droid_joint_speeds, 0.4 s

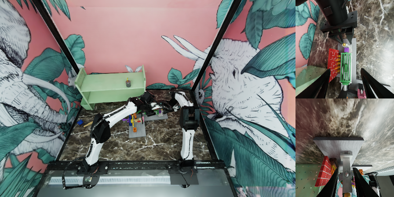R joints 3 128 108 -73 -25 85, 417 -211 73, -7 42 -90, -99 -13 2, 33. L joints -46 124 114 -43 5 38, 379 -114 156, 33 -50 -80, -94 -16 -30, 70. Camera -106 -46 891, 63 -2 -77, -1 -100 2

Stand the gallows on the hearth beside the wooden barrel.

[-0.13, -0.17, -0.21, 0.07, -0.02, -0.41, 0.63, -0.14, -0.24, -0.05, -0.35, -0.21, -0.20, 0.24]
